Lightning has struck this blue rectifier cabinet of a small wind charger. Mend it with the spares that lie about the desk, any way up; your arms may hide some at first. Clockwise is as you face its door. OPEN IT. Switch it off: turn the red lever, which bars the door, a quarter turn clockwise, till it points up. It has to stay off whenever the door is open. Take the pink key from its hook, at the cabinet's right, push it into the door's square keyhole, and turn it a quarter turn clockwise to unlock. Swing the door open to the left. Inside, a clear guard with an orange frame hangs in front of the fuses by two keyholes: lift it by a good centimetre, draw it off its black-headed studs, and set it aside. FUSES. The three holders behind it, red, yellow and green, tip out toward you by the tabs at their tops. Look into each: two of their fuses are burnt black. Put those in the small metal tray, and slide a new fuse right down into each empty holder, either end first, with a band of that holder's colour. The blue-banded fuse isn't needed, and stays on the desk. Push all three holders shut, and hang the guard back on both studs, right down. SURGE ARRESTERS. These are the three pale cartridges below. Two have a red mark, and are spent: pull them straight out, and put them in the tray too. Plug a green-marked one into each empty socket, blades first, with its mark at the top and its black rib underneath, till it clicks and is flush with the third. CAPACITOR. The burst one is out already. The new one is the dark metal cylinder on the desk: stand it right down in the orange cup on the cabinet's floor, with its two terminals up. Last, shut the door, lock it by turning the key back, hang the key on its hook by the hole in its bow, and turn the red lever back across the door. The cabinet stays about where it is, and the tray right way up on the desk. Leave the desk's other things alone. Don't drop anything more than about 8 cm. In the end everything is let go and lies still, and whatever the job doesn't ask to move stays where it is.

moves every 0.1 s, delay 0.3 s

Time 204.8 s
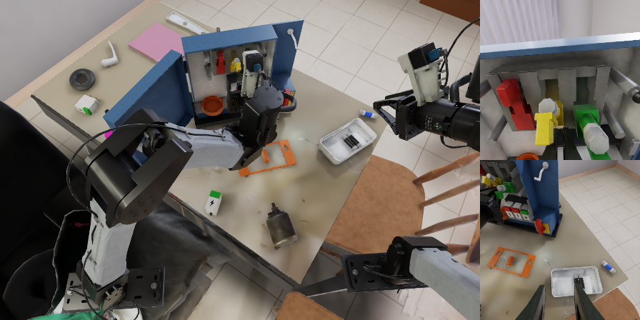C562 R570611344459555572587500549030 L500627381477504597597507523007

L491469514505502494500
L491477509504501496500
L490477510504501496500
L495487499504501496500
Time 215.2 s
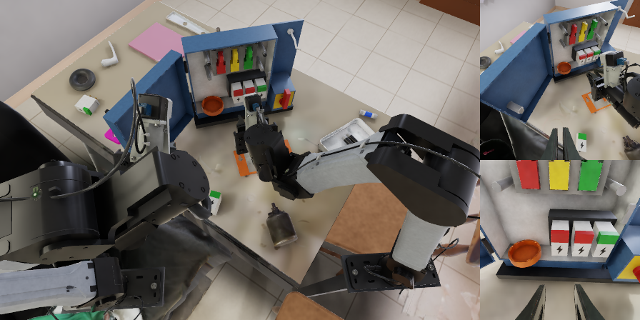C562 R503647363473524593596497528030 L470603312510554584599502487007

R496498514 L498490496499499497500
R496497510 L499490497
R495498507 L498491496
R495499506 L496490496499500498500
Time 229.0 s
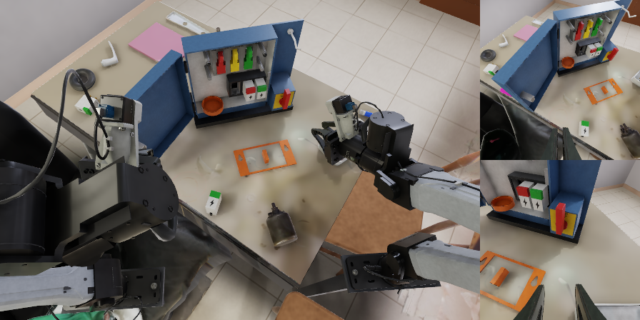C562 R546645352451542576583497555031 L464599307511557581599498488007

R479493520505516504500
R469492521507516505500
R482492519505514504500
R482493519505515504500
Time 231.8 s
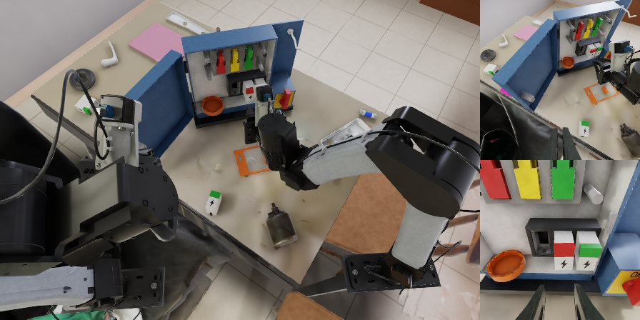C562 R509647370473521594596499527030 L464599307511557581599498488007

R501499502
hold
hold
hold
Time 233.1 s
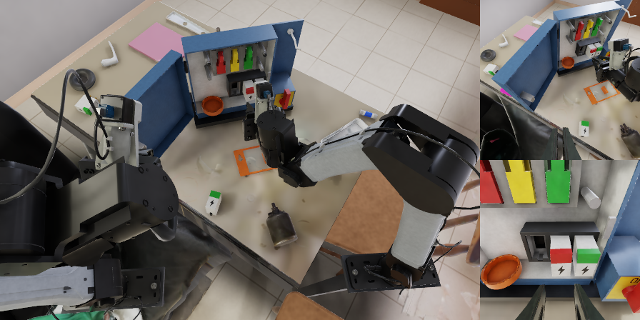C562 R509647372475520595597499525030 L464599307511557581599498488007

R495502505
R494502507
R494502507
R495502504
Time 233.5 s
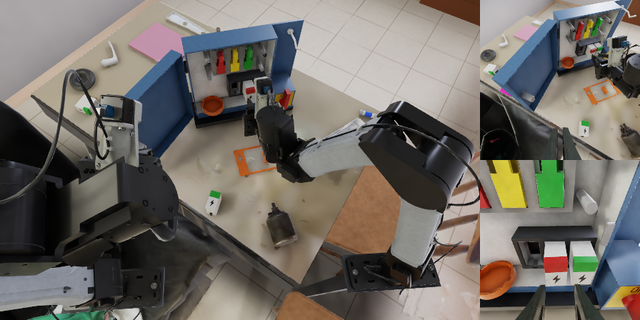C562 R510647375477520595597499524030 L464599307511557581599498488007

R495501501
R495501499
R495501499
R496501498
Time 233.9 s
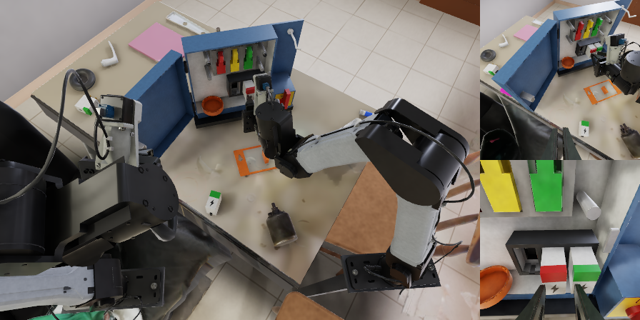C562 R509647378477520595597499523030 L464599307511557581599498488007

R496502498
R497502499
R498501499
hold
hold
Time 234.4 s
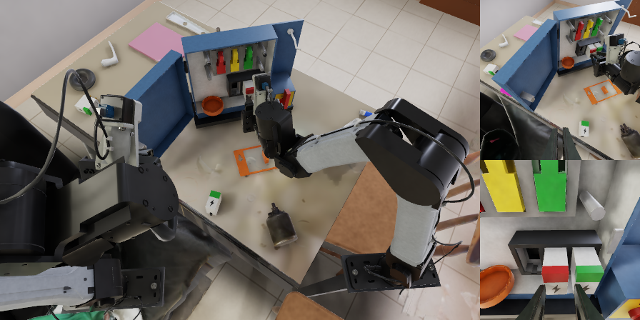C562 R509647378476520595597499525030 L464599307511557581599498488007

hold
hold
R500500503
R499500506
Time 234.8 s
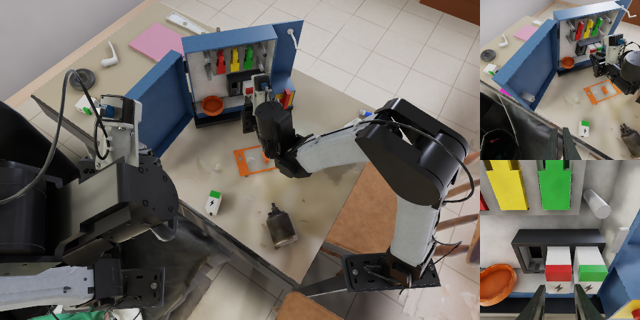C562 R508647377475521594597499526030 L464598307511557581599498488007

R498500508
R497499510
R500500500
R500500500
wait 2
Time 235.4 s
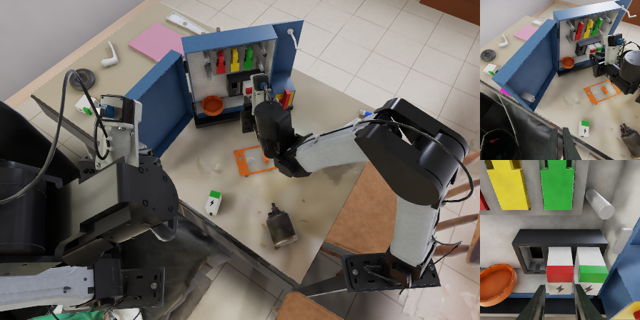C562 R508647378475521594597499526030 L464598307511557581599498488007

R500500496
R500500492
R501500489
R502500489
R504500487
R504498486
R506496485
R505493487
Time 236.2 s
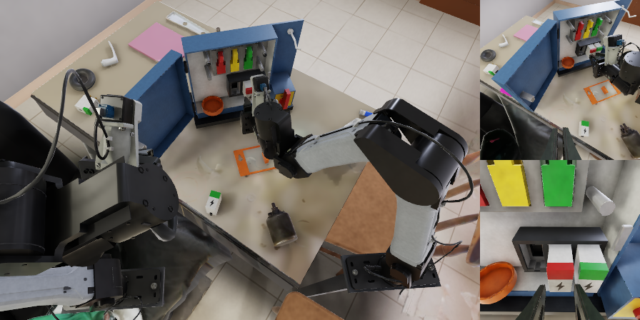C562 R508648377475522594596499526030 L464598307511557581599498488007

R505489490502501503500
R504487492502501503500
R504487493502501503500
R504488494502501503500
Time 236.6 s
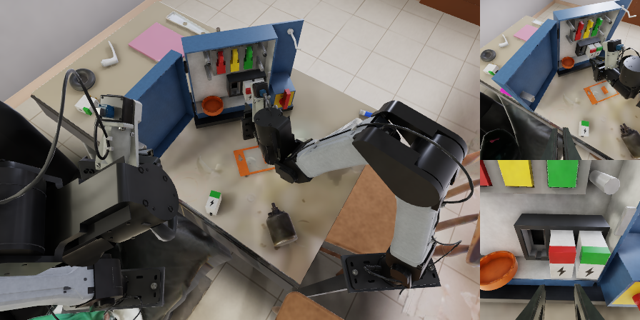C562 R508651374474523594596497527030 L464598307511557581599498488007

R504489493501501503500
R502491495501501502500
R501494497
hold
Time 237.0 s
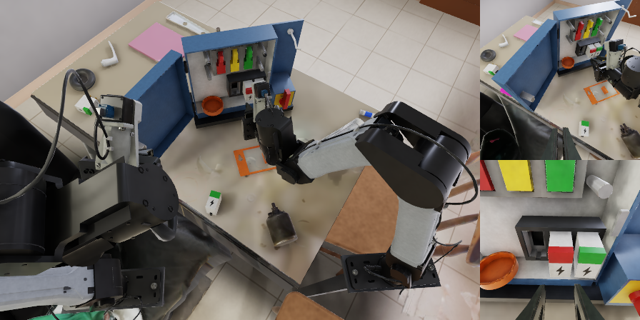C562 R509649374474522594596498527030 L464598307511557581599498488007

R501502499
hold
hold
hold
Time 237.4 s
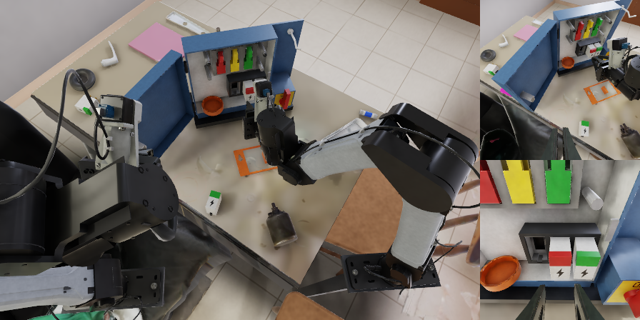C562 R509647373475521594596499526030 L464598307511557581599498488007

R500501504
R500501507
R500501510
R498500510
R497500512
R495500515501500500500
R493499516
R493503514
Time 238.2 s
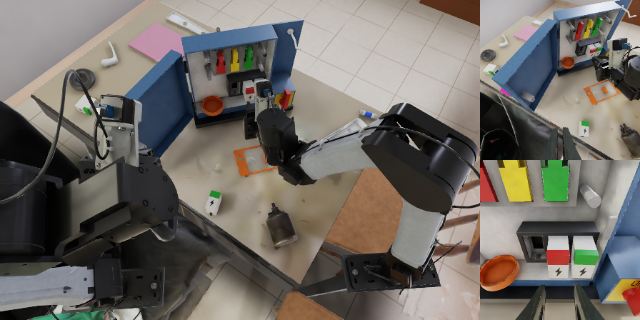C562 R510647373475522594597499526030 L464598307511557581599498488007

R495507511
R496508509
R496508509
R496507509
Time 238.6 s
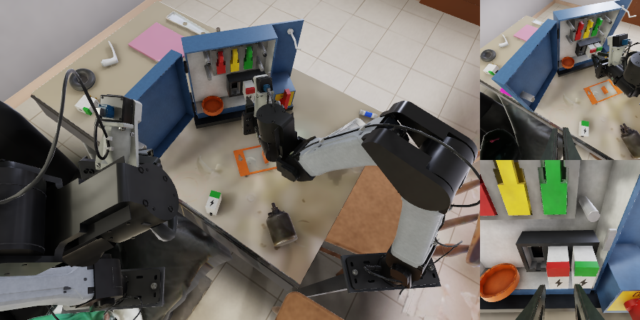C562 R509645375476520595597500525030 L464598307511557581599498488007

R497507506
R498503503
R498501501
hold
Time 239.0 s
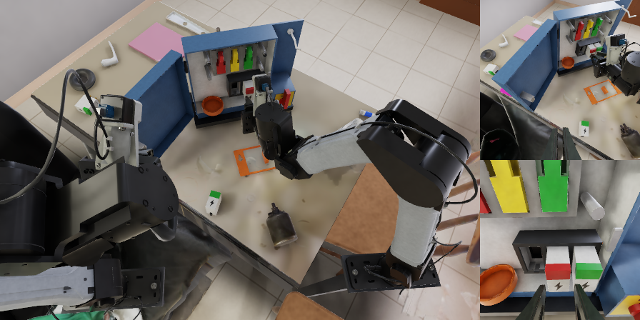C562 R508647377476520595597500525030 L464598307511557581599498488007

hold
hold
hold
hold
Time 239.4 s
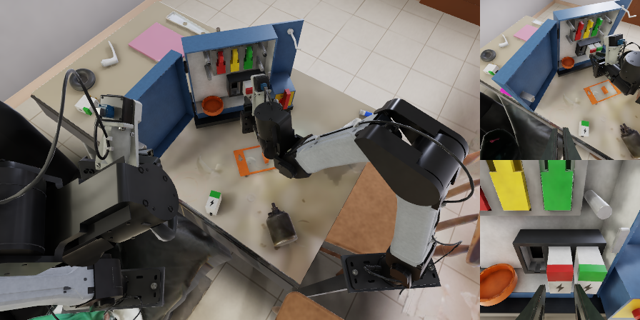C562 R508647377475521595597499526030 L464598307511557581599498488007

R500500503
R499499506
R499500505
R499500507
R498499510
R500500500
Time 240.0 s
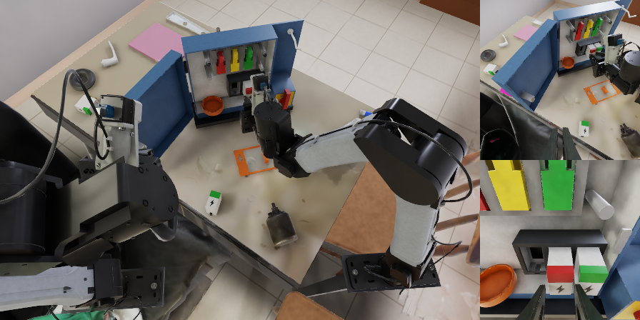C562 R508647378475521595597499526030 L464598307511557581599498488007

R500500500
hold
hold
R500500496
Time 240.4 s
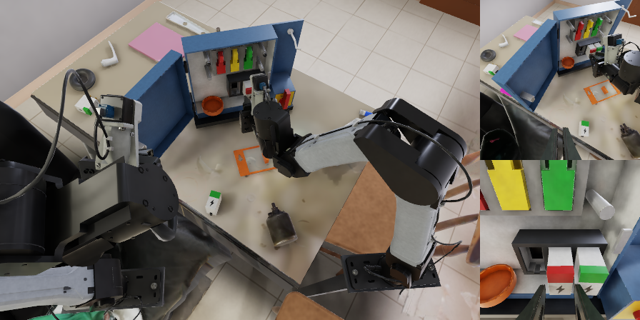C562 R508647378476521595597498525030 L464598307511557581599498488007

R500500492
R500500489
R501500489
R503500487500499501500
R504500485
R505498484
R504494485
R503491488
R503488490502500503500
R503488492502500503500
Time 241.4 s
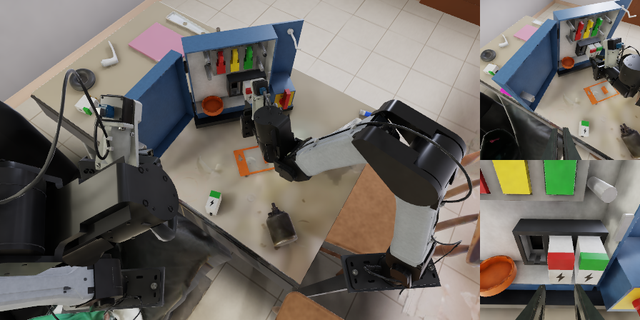C562 R508650375475523594596497526030 L464598307511557581599498488007

R504489492501500503500
R503489492
R503490492
R501492494
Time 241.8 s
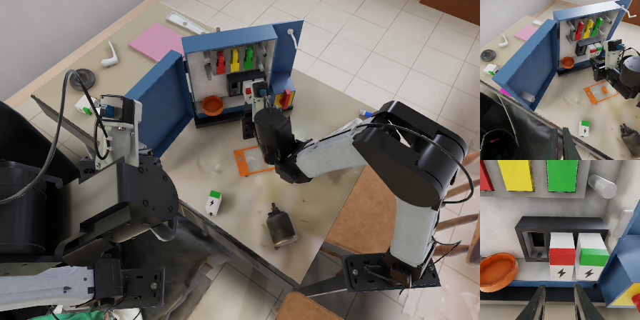C562 R508650375475522594596497527030 L464598307511557581599498488007

R501497496
R502499498
hold
hold
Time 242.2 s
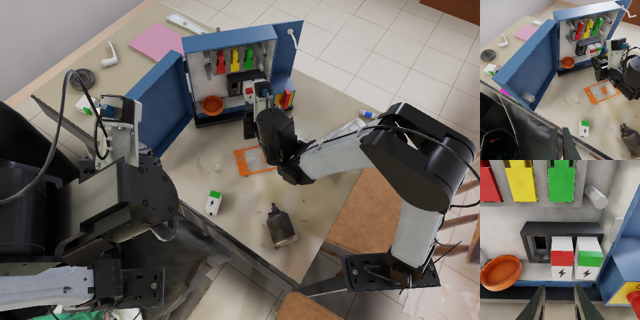C562 R508647373474521594596499527030 L464598307511557581599498488007

hold
hold
hold
R500500504
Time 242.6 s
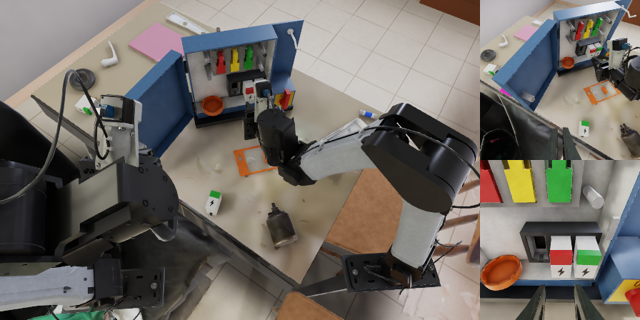C562 R509647372474521594596500527030 L464598307511557581599498488007

R500501508501501499500
R500501511
R500501511
R498502513
R497501516
R496502517
R496506515
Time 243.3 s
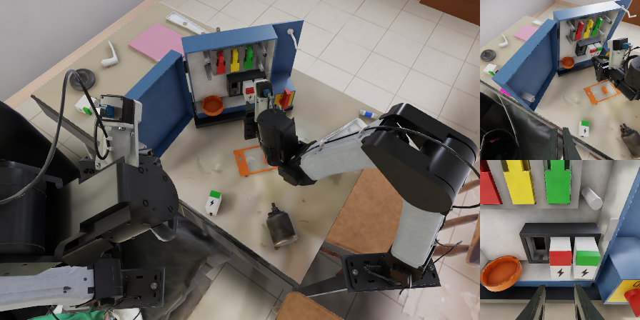C562 R509647373474520594596500526030 L464598307511557581599498488007

R497510511499500497500
R496511509499499496500
R496510508499499497500
R496510508499499497500
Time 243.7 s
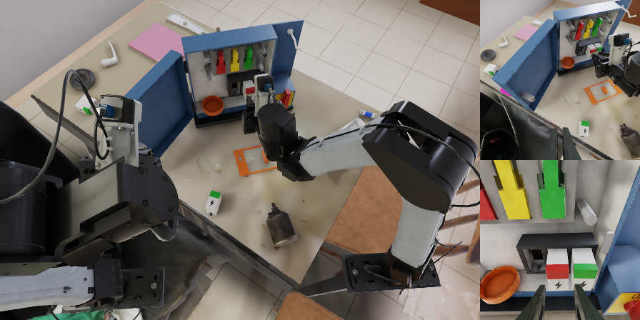C562 R509644375475518595597501525030 L464598307511557581599498488007

R497510508499499497500
R498508506499499497500
R498505504
R498501502
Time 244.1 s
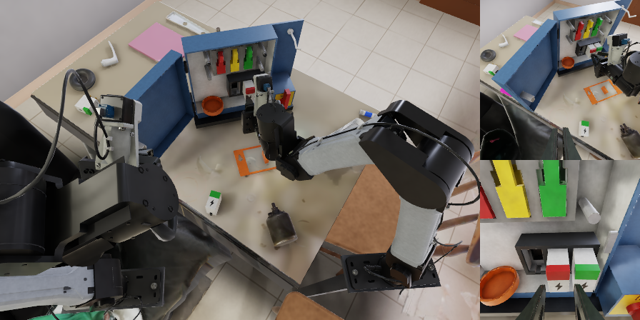C562 R509645376475519595597501525030 L464598307511557581599498488007

hold
hold
hold
R500501503
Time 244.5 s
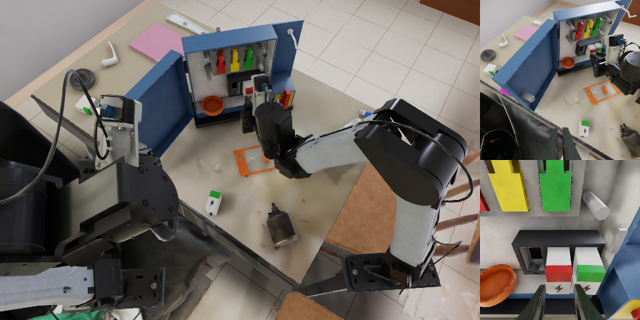C562 R508647377475520595597499526030 L464598307511557581599498488007

R499500506
R498500508
R497500510
R500500500
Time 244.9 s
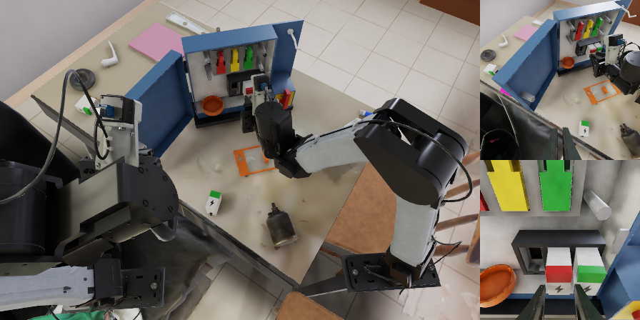C562 R508647378475520595597499526030 L464598307511557581599498488007

hold
hold
hold
R501500496
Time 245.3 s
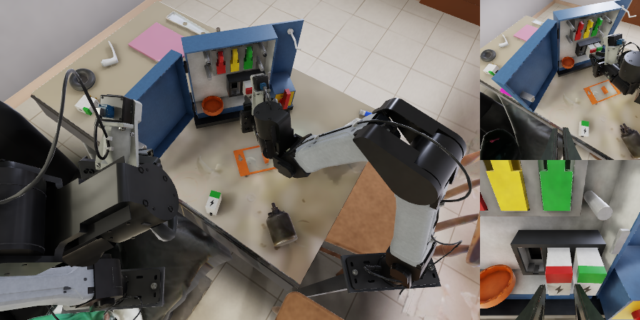C562 R508647378476520595597498525030 L464598307511557581599498488007

R501500492
R501500489
R501500488
R503500487
R503499485500499501500
R504497484
R504494485
R503490488
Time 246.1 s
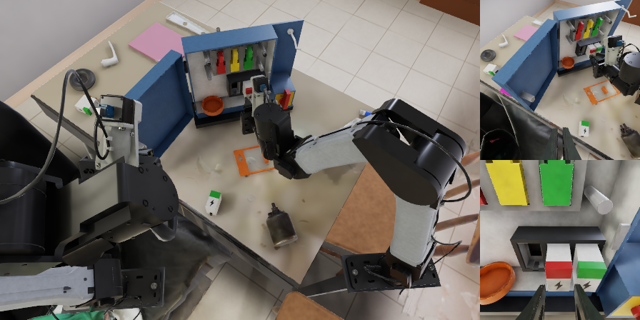C562 R508648377476521595597498525030 L464598307511557581599498488007

R503487490501500503500
R503488491501500503500
R503489491501500503500
R503492491
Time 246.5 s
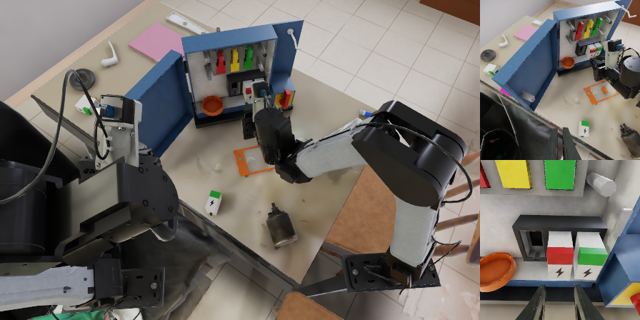C562 R509650375475522594596497526030 L464598307511557581599498488007

R503492492
R501492494501500503500
R501495497
R501498498
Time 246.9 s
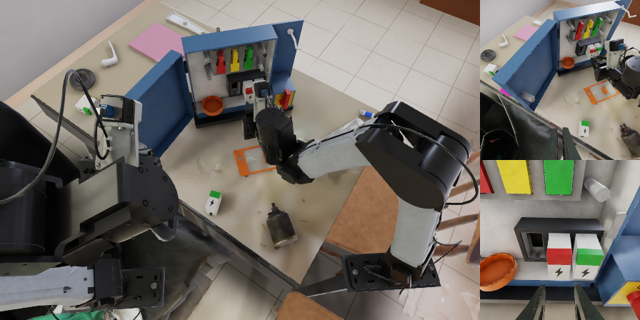C562 R509649374475522594596497526030 L464598307511557581599498488007

hold
hold
hold
hold
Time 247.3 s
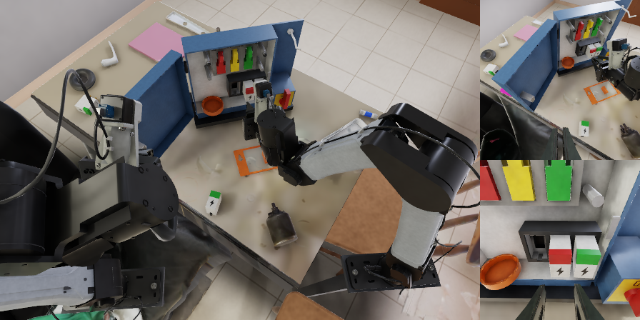C562 R509647373474521594596499527030 L464598307511557581599498488007

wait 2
R500500504
R500500508
R499500510500501500500
R498499510
R497499513
R496499515
R495501517
R495504514
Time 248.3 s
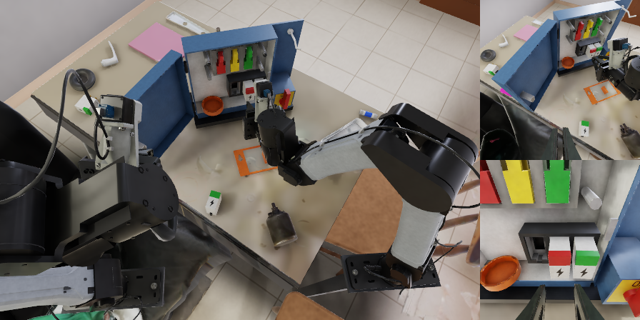C562 R509647373474521594596499526030 L464598307511557581599498488007

R496508511
R496511509
R496512508
R496511508
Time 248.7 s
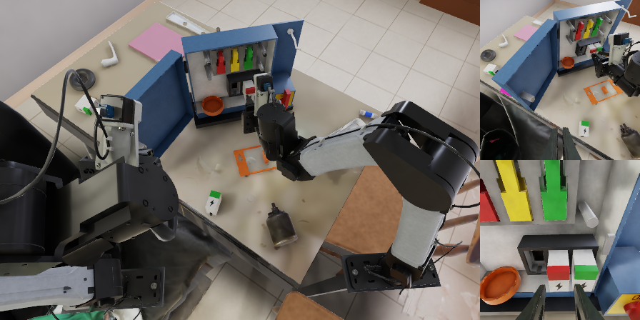C562 R509644375475518595597501525030 L464598307511557581599498488007

R497511508
R498509506
R498505503
R498501502
hold
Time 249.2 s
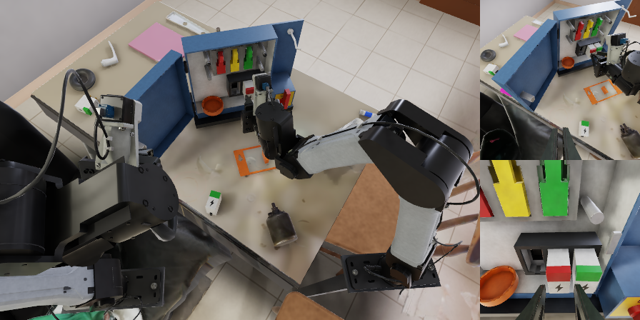C562 R508646377475520595597500525030 L464598307511557581599498488007

hold
hold
hold
hold
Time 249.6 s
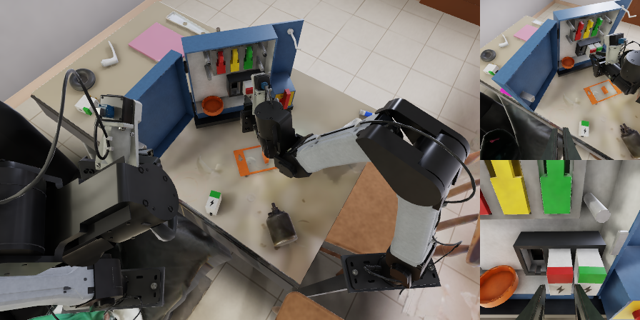C562 R508646377475520595597500526030 L464598307511557581599498488007

R500500503
R499500505
R498500508
R497500510
R500500500
R500500500
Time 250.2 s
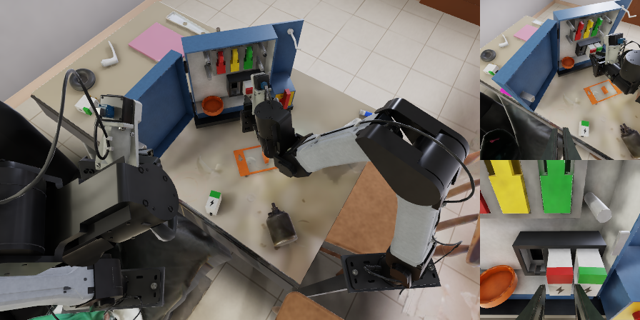C562 R508647378475521595597499526030 L464598307511557581599498488007

hold
hold
R500500496
R500500492
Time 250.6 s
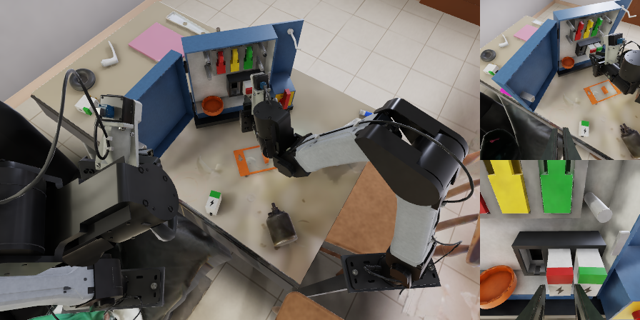C562 R508647378476521595597499525030 L464598307511557581599498488007

R500501489
R500501489
R502501487
R503501484
R504500483
R504496485
R504492488
R504490491502501503500
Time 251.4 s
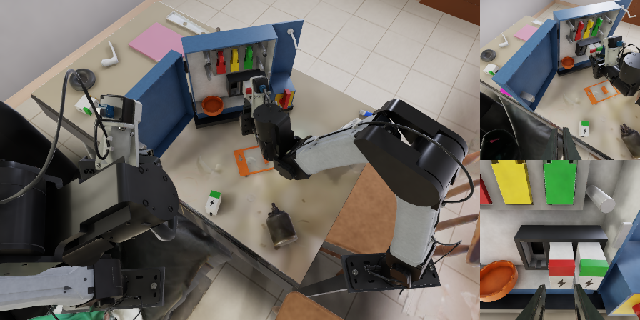C562 R508648376475522594597498526030 L464598307511557581599498488007

R504489492502501503500
R504489492502501503500
R504489492
R503490495
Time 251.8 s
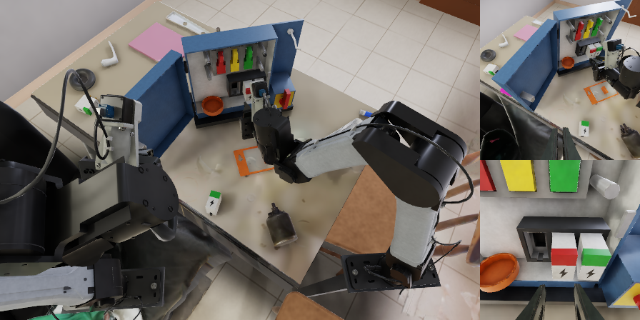C562 R508650374475523594596498527030 L464598307511557581599498488007

R502494497
R502499498
hold
hold
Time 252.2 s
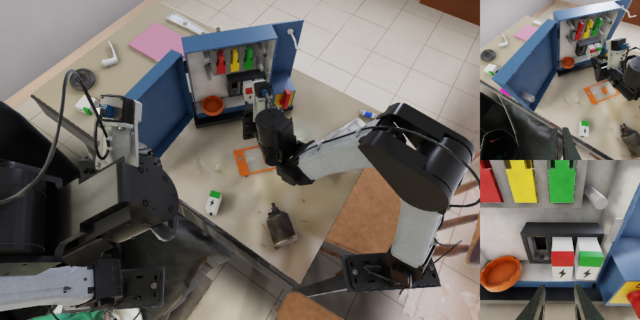C562 R508647373474521594596499526030 L464598307511557581599498488007

hold
hold
hold
hold
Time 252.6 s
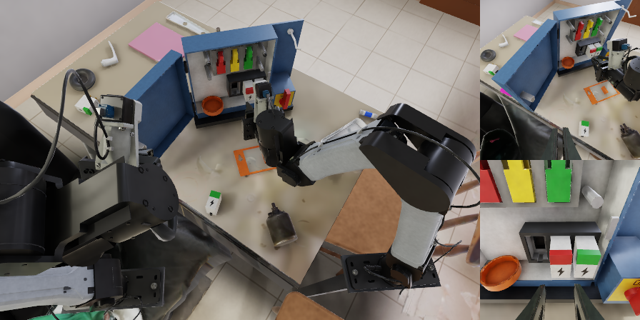C562 R509647372475520595597499526030 L464598307511557581599498488007

hold
R500500505
R500500508
R500500511
R499500511
R498500513
R496500515
R495500516
R495502514
R495506511498499498500
R495508509498498497500
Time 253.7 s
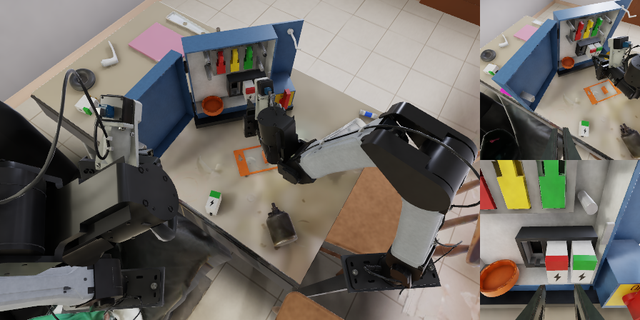C562 R510646374475520595597500525030 L464598307511557581599498488007

R496508508499498498500
R496507508
R497507508
R497506507
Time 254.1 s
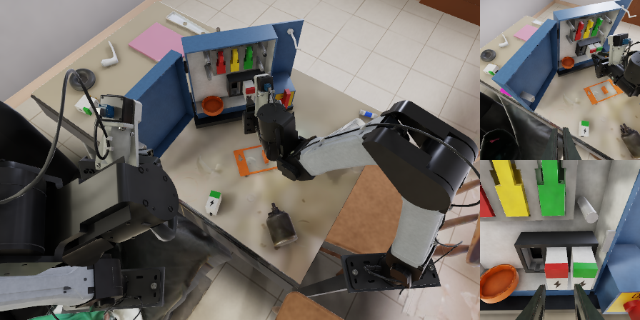C562 R509645375475520595597501525030 L464598307511557581599498488007

R498505504
R498503502
hold
hold
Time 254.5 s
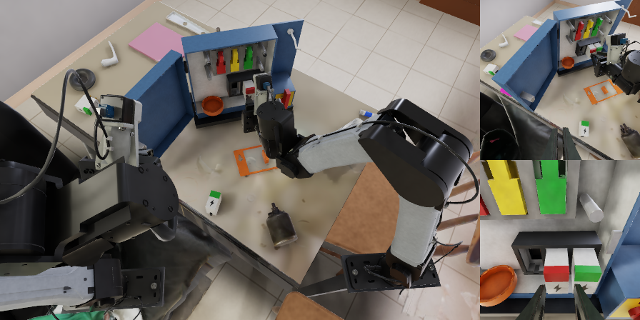C562 R509646377474520595597501526030 L464598307511557581599498488007

hold
hold
hold
R500500503
